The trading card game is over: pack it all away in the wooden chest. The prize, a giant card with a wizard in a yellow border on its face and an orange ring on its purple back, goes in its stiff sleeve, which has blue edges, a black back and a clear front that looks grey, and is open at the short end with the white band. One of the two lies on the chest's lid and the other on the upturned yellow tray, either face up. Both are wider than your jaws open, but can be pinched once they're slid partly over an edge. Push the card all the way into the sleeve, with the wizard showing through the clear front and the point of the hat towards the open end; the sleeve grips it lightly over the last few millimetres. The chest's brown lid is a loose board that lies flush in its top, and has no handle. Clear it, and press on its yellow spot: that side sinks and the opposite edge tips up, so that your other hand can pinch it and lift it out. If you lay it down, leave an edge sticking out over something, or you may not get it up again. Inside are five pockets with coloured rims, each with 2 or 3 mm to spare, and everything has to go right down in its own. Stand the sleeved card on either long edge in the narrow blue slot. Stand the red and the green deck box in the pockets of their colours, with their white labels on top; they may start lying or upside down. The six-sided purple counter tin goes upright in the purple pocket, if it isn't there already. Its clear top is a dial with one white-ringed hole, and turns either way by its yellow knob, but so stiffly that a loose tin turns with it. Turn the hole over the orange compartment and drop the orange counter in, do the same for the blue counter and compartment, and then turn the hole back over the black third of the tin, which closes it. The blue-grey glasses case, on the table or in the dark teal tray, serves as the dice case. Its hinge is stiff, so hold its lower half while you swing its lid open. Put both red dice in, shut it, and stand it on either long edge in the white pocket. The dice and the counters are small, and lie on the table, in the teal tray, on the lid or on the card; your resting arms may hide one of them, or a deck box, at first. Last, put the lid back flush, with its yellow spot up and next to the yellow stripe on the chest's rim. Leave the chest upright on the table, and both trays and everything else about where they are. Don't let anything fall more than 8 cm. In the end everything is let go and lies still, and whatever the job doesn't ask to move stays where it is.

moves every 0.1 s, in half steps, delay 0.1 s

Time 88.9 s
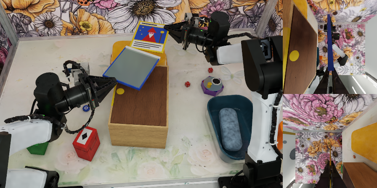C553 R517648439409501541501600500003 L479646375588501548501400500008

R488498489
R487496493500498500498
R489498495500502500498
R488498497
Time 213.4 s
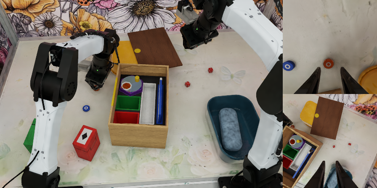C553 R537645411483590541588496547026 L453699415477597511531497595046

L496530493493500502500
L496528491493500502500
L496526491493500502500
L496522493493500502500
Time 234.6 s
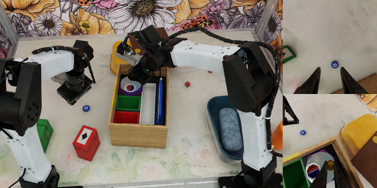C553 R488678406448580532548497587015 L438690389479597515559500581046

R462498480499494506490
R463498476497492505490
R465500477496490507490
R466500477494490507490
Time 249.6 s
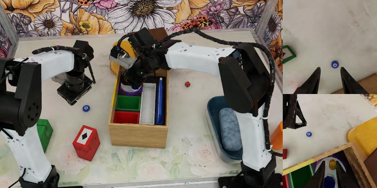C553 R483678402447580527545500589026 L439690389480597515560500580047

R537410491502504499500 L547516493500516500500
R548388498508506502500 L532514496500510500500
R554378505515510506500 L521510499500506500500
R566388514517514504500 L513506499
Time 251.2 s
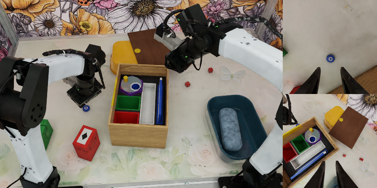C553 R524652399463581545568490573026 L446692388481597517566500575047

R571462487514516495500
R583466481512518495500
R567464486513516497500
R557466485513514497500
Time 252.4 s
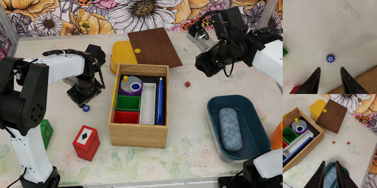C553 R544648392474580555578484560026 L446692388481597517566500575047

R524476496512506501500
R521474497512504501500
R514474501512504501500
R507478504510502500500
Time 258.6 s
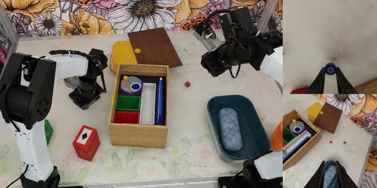C553 R548645391476577560580481557026 L447695389479597511567506574026

L535340498497504503490
L552350490497506503490
L561360486497508503490
L567398486495510505490
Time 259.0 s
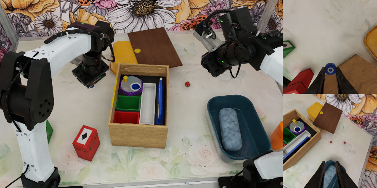C553 R548645391476577560580481557026 L457669395482597516570501571026

L567430486495510505490
L565450485497510505490
L543460486499506504490
L548466491501506502490
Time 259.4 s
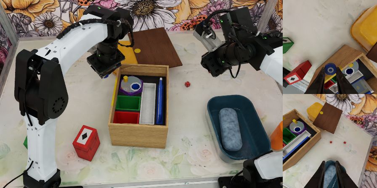C553 R548645391476577560580481557026 L470663396483597516576502565026

L556474497504506501490
L575480504506508500490
L562484499506508500490
L560490498506508500490
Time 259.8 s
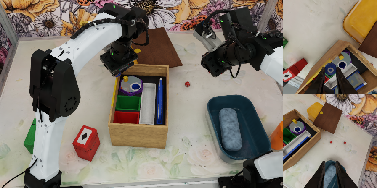C553 R548645391476577560580481557026 L481664396484597518580502561026

L562492501509508498490
L568496507511508497490
L553492503509506498490
L540498506509504496490
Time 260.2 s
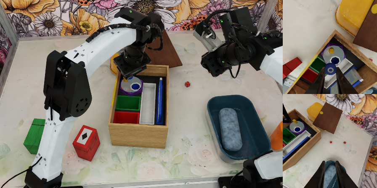C553 R548645391476577560580481557026 L489667396485597518582502557026

L528498511512502495490
L522500510512502495490
L513506507509500498490
L507504506506500500490
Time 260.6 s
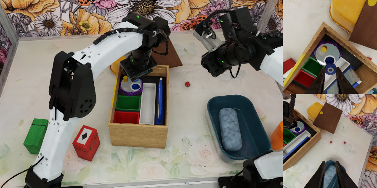C553 R548645391476577560580481557026 L493670397487597520584500555026

L505502503506500500490
L501502502
L500498500
L500492500
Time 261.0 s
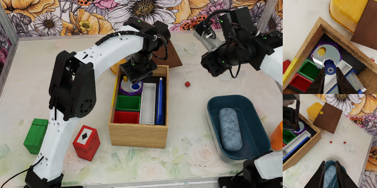C553 R548645391476577560580481557026 L493675397487597520584501555026

L496490499504500501490
L493488496
L495480497
L497478497
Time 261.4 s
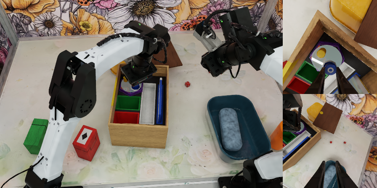C553 R548645391476577560580481557026 L492678397485597518584502555026

L500470500506500500490
L500470500506500500490
L500470500506500500490
L500470502506498500490
L500470502506498500490
L499470504506500500490
L498476501506500500490
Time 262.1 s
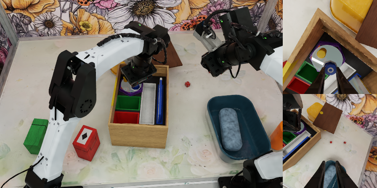C553 R548645391476577560580481557026 L493677397486597519584501555026

L498482500
L498484500
L499492498
L500498500
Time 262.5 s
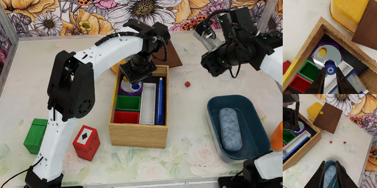C553 R548645391476577560580481557026 L492674397486597521584500555026

hold
L500504500
L500504500
L500504498
L500504500
L500504500
L500504498
L500504498
L500504498
L499504498
L498504500
L498504500
hold
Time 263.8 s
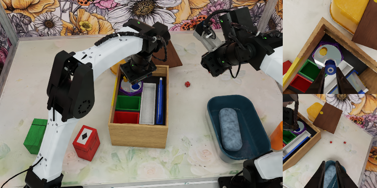C553 R548645391476577560580481557026 L492674397486597521584500555026

hold
L500504500
L500506500
L500510498
L500514498
L504514499
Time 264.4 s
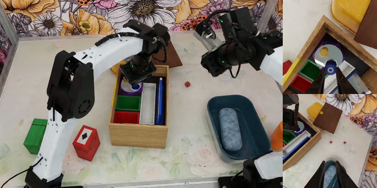C553 R548645391476577560580481557026 L492676396485597520584502555026

L506512501
L507506504
L507502504
L509496506505500495490
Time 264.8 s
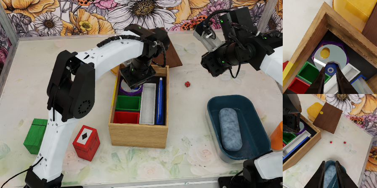C553 R548645391476577560580481557026 L491679396484597519584503555026

L507494506
L507494504
L507494504
L507494504
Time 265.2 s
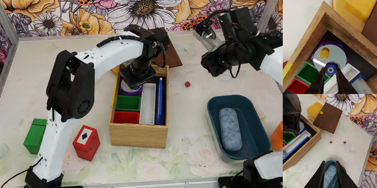C553 R548645391476577560580481557026 L492679396485597520584502555026

L505494503
L503494503
L500496500
L500496500
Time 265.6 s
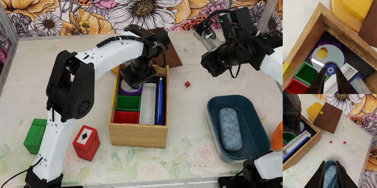C553 R548645391476577560580481557026 L492678396486597521584500555026

hold
hold
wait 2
L500500500498500501514
L500500500498500501513
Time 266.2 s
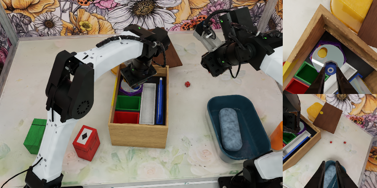C553 R548645391476577560580481557026 L492678396486597521584500555026

L500500500500500500511
hold
hold
hold
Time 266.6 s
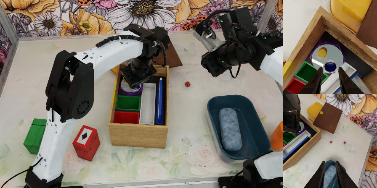C553 R548645391476577560580481557026 L493677396486597522584500555037

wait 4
L494494492495500505500
L485484484492498506500
L490452483492502506500
R500502498 L496428484495504505500
R483502504496492499500 L495404480499518498500
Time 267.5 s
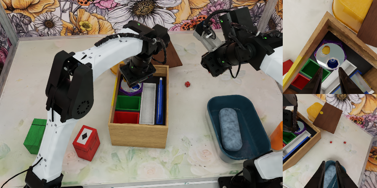C553 R548645391476577560580481557026 L492670396486597521583500555037

R465504508492484498500 L489406470501532496500
R430506524486470497500 L459426442497552497500
R397508532483458496500 L438430425500566494500
R374514535481450495500 L420456406495572497526
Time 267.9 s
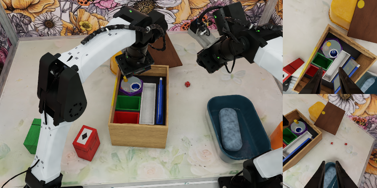C553 R543645395474579555576481563026 L488659390490597523591500542037

R369522529481450495500 L419478410497572495526
R370532519481450495500 L425510413497572497514
R371540511479450495500 L431532411494572499500
R373550504479452495500 L439546415494568499500
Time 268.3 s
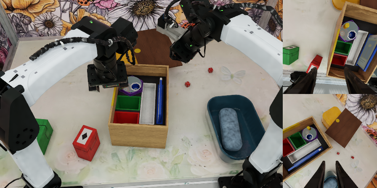C553 R519649404464585539556486582026 L470657368497598520600502507063

R375558496479452495500 L445550416497566497500
R382566485479454495500 L453556424499558496500
R385570480478456497500 L461556433499552496500
R401570475480462497500 L473552450500542494500
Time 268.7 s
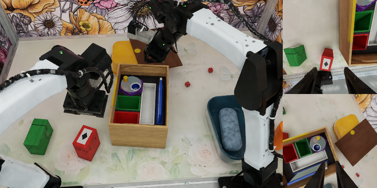C553 R499658406460589524536492593026 L458665352501599517598502480063

R412566472482466498500 L479548460499534496500
R439552472486474497500 L490536475499524496500
R456536479490482500500 L496526484499516496500
R478520480492488500500 L502514499501510494500
